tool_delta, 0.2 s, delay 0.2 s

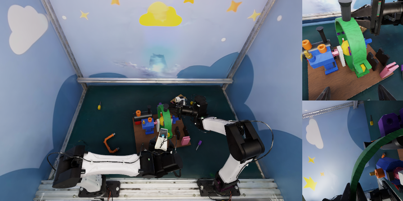R 101 674 508, -96 9 25, 3 97 -23, 9. L 67 683 314, 20 41 89, 98 0 -21, 67. Camera 879, 1 77 64, 100 -2 0

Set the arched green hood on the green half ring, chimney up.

R503510499500501500491 L500500500500500500500
